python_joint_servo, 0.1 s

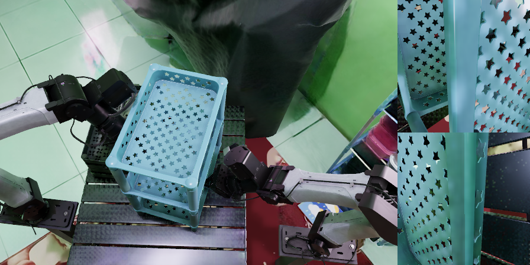R joints 65 77 30 1 -10 78, 116 -79 72, 13 70 -70, -11 -69 -71, 11. L joints -55 83 80 -62 25 -52, 132 87 224, -12 -55 -83, -12 -82 56, 12. Camera -216 -87 984, 48 5 -88, 11 -99 0
right.servo_j([1.136, 1.335, 0.527, 0.014, -0.177, 1.369])
right.gripper.move(0.011)
left.servo_j([-0.958, 1.446, 1.388, -1.080, 0.436, -0.907])
left.gripper.move(0.012)

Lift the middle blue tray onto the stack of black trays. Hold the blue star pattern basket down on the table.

right.servo_j([1.131, 1.334, 0.523, 0.004, -0.195, 1.370])
right.gripper.move(0.000)
left.servo_j([-0.959, 1.437, 1.393, -1.057, 0.444, -0.903])
left.gripper.move(0.000)
